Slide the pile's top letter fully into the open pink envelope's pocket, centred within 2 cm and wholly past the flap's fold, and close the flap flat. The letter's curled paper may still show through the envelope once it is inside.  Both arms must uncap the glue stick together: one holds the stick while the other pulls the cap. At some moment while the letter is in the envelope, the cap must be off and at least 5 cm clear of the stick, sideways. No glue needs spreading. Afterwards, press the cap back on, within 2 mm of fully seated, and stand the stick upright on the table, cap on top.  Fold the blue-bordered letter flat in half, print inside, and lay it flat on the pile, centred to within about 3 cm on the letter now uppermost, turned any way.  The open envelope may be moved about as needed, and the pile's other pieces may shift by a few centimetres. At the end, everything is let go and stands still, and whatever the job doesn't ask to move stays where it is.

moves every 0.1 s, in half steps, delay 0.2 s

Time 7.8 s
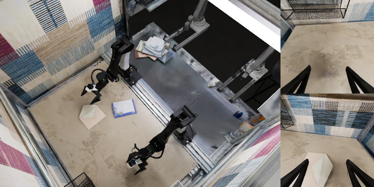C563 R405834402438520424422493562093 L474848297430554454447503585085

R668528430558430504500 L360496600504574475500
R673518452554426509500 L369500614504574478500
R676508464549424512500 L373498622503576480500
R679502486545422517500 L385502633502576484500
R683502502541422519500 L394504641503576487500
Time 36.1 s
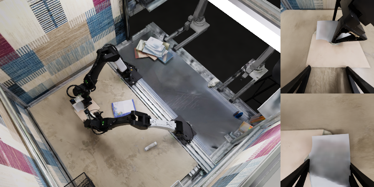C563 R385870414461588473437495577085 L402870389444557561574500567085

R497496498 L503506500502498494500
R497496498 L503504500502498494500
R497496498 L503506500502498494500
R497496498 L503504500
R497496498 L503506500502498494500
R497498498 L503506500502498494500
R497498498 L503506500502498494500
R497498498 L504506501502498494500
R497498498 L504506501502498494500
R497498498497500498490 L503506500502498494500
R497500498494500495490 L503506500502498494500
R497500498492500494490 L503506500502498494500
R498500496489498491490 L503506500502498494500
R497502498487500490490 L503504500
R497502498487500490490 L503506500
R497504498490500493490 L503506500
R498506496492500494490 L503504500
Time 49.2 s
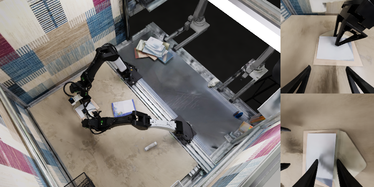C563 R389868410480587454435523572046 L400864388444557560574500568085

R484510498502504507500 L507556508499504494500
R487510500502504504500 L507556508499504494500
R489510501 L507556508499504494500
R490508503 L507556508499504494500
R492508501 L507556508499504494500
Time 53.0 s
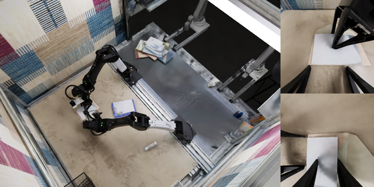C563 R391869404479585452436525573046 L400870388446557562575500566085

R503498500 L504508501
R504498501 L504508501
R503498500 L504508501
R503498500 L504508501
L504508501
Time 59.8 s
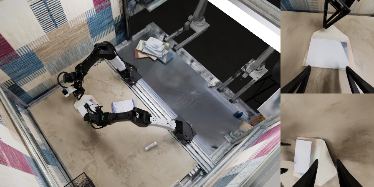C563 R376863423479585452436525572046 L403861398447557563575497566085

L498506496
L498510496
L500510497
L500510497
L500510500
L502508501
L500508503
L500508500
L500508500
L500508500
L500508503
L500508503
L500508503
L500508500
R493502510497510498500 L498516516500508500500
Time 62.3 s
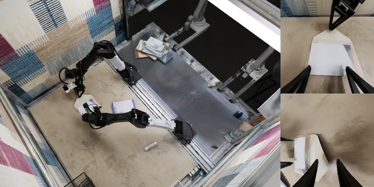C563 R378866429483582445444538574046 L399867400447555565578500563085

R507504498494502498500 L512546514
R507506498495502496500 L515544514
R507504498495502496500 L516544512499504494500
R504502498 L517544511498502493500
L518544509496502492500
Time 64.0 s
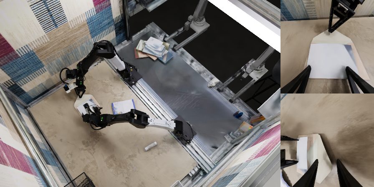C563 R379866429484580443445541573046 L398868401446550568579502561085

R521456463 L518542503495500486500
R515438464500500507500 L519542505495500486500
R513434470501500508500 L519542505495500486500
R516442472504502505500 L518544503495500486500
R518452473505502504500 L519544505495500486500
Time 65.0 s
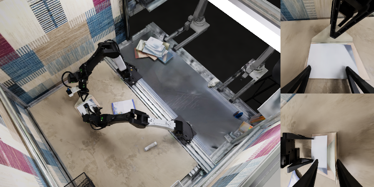C563 R389860417488580442446544572046 L398868401446550568579502561085

R490480500503504510500 L535408477496500489500
R490480500503502510500 L544392456
R490480500503502510500 L546378437
R502484484503500510500 L543346412501486506500
R516492469501500508500 L534310390500472510500
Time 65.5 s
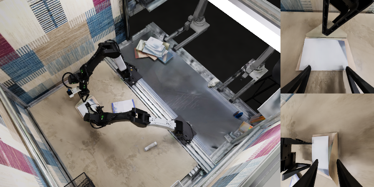C563 R388859417485581443446542573046 L410867399457562566579492560085

R526506459 L541288375499460512500
R528520461 L550284372497452510500
R520526467 L571306375496446505500
R513528470 L584336378496444502500
R507530475 L603368380497442498500
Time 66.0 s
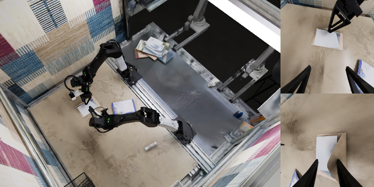C563 R394861411485581443444540572046 L422846380449567554566490575085

R502534481 L612384384497440498500
R499538489 L621398389496438499500
R496542495 L626406395494438501500
R497540498 L632422404495438504500
R498532496 L633438408495438504500
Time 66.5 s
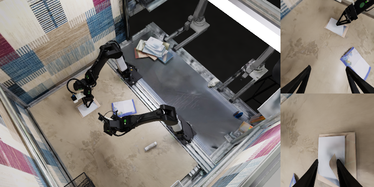C563 R396864408483580442444540573046 L448835361444577532537488592085

R498526496 L637458416495438504500
R500522497 L637470421494438505500
R501504498 L637488426492438504500
R503488500 L634498431491438505500
R502460501 L630514436491438505500
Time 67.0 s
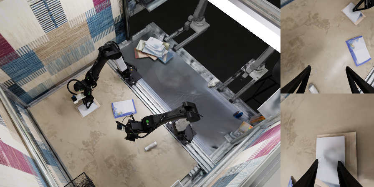C563 R395866407482579442444540573046 L480836349445583509503491600085

R500432500 L628526442491438508500
R495434496 L623542445491438508500
R495456496 L616552451490438507500
R502488501 L587546456490448510500
R503502502504500495500 L560536461490456513500
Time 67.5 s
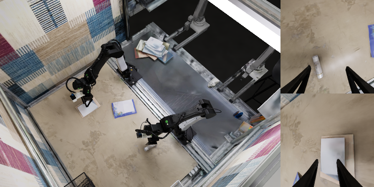C563 R395857407481579442444540573046 L510850342451587488471497596085

L524506465491468515500
R497498498 L499482472492478517500
R495496496 L482466474493484520500
R495498496 L480462477493486520500
R497500498 L479462479493488520500
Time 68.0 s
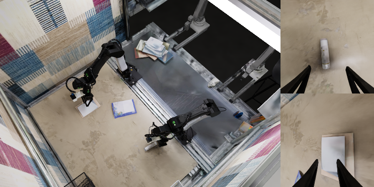C563 R396857408483580443445540573046 L520859340456588479458501591085

L479462479493488520500
R498504499 L479464481494492518500
R498504499 L481470485495494516500
R500504500 L483476489496496512500
R502506501 L486480495497500508500
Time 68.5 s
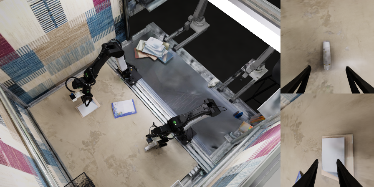C563 R395857407482580443445540573046 L519857337453585475453500588085

R502504501 L490488497
R500504500 L496494499
hold
L503504502
L503504502
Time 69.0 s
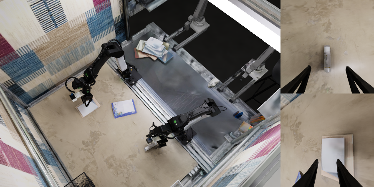C563 R395857407483581443445540573046 L517854337450583473452500588085

L503504502
L502504501
L502504501
L502504501
L500502503
hold
R511488486494500498500 L492512494502496501467
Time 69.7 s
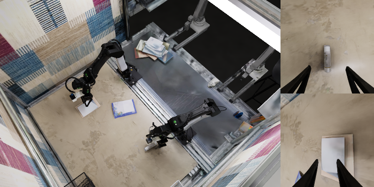C563 R395857407483581443445540573046 L517854337451583474453500588085

R522476469488502496500 L481524485502494501467
R552466436473502492500 L479554484502492501483
R576454407460504490500 L482580484500492503500
R604448394448504483500 L492578491500494503500
R618442392441504475500 L492554491498494506500
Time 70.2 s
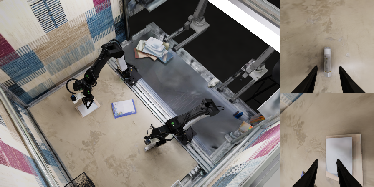C563 R404856398486576437447548570046 L515863335454585474452500588053

R626438402439502468500 L485526491496496512500
R631434411437498464500 L487518490496496512500
R639428428438494460500 L495518494498496506500
R645422440439490455500 L500518497
R650418459441486449500 L503514500
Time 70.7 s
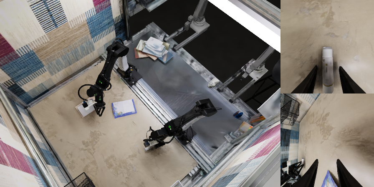C563 R432852382502557418461576552046 L514869334452583473451500587053

R654414474442482448500 L506514502
R649416496447478447500 L509514502
R644416510452476448500 L509514502
R611424517460480457500 L510514503
R582434518466482466500 L509510502
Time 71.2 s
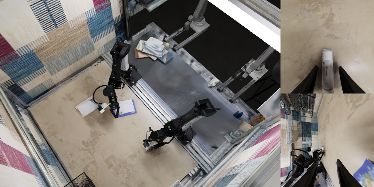C563 R460847380525535410483593531046 L513869334451583473451500587053

R544444511470490480500 L503504500
R522454507477494490500
R511468506484496495500
R506480505488496499500
R507486508492496501500
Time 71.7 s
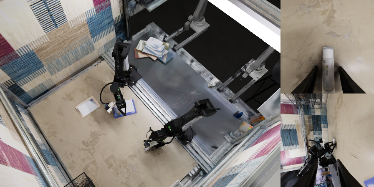C563 R470840381535519408496598519046 L514870334452583473450500587053

R507490508492498501500
R505494506494498501500
R502494504
R502494501
hold
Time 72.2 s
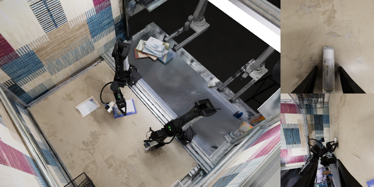C563 R470839381536516408496599516046 L514870334452583473450500586053

hold
hold
hold
L502502501500500500461
L502500501500500500461
L502500501500500500479
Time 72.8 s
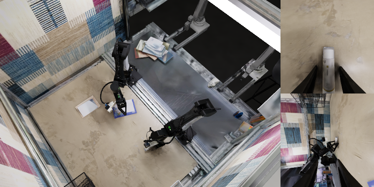C563 R470839382536515408496599515046 L514870334452583473450500586035

L500500500500500500491
L500500500500500500491
L500500500500500500491
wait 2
L500492500
L500484500
L500464500
L498446499
L488432503500508497490
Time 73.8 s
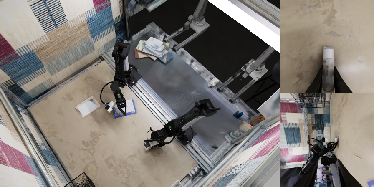C563 R470839382536516408496599515046 L515870334453584473450500586024

L481430508499518494490
L473438525502540484490
L466446542504562478490
L455452556505582476490
L450456565507592478490
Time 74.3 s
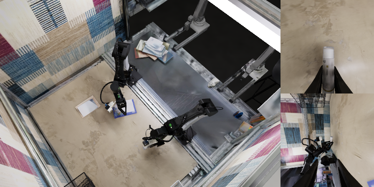C563 R470839382536516408496599515046 L510857335453586479463503593024

L449458569508600483490
L445458571510602490490
L446462574512604494490
L446464577514604498490
L445466581518604506490
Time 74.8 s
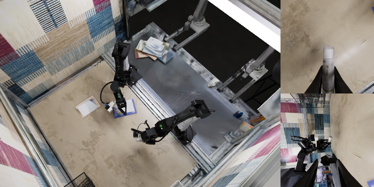C563 R470839382536516408496599515046 L498851344459591507518500598024

L445466581520604510490
L445468581523604515490
L444466583527602521490
L445470581531596526490
L451470581534592528490
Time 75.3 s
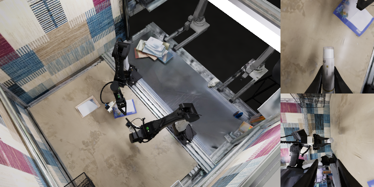C563 R470839382536516408496599515046 L487848353467588534565495576024

L462472572532576524490
L474474563529562522490
L492474550523542515490
L502476540521526509490
L507478530519516505490
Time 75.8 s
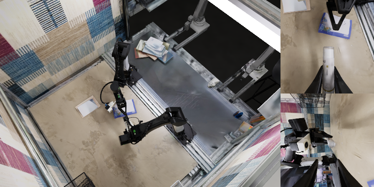C563 R470839382536516408496599515046 L477847360475580555590499543024

L506480528517510501490
L503480525516508499490
L505482524516506499490
L504484521514506498490
L505490516511504499490
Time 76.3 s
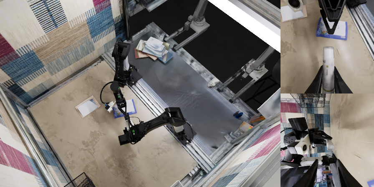C563 R470839382536516408496599515046 L478845362476577559593499538024

L501494511507502498490
L501496506
hold
hold
hold
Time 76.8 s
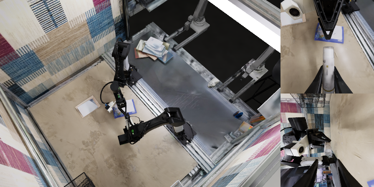C563 R470839382536516408496599515046 L478844364478575563593497536024

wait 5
R505502486
R512504474
R518506461
R517504448
R513494444
R510490445494504501500
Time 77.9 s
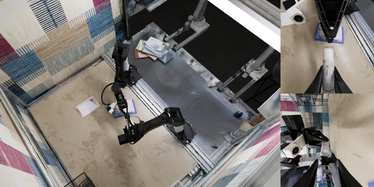C563 R474842378538518409495598518046 L478844364478574563593497536024

R506488459494504501500
R501490473496504499500
R496492482496504499500
R497492485
R499492484
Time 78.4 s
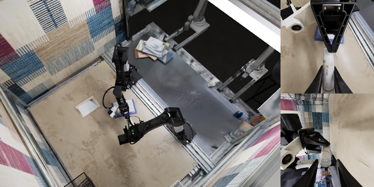C563 R475841374536518409494598517046 L478844364478574563593497536024

R499492484
R500492487
R500494493
R501496496
hold
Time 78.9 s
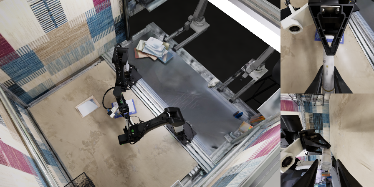C563 R475841372536517408495599516046 L478843364478574563593497536024

hold
hold
hold
hold
R500502500500500500468
R500502500500500500468
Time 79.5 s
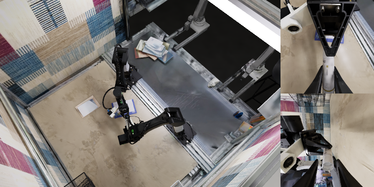C563 R475840372536516408495599515039 L478844364478575563593497536024

R500500500500500500483
R500498503500500500491
R499498502500500500491
R500500503500500500491
R500500503
hold
R496502505 L503510482495496496490
R491506508503502500490 L506520462488492493490
R485508516503504500490 L511530450485490491490
R483512522504504498490 L513536437480486487490
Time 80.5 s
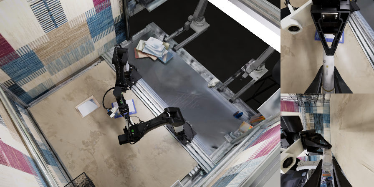C563 R475841372536516408495599516024 L478844364478575562593497536024

R480510533504504498490 L514536435480488487490
R477506543 L517534435479488489490
R483500548503502500490 L510522445485492493490
R495494546 L503512454490498497490
R537488534497494500490 L473492499505508504490
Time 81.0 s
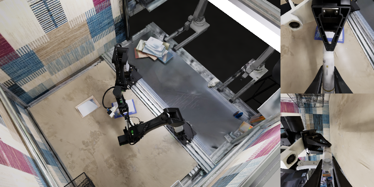C563 R471841376532517407496599516024 L478846357477578558591496541024

R564498534500492500490 L449482521511514506490
R570508534503494500490 L441482521511512506490
R555504530 L447486517510508503490
R522500517500506500490 L475490513510506500490
R503502510500508500490 L495492514508504499490
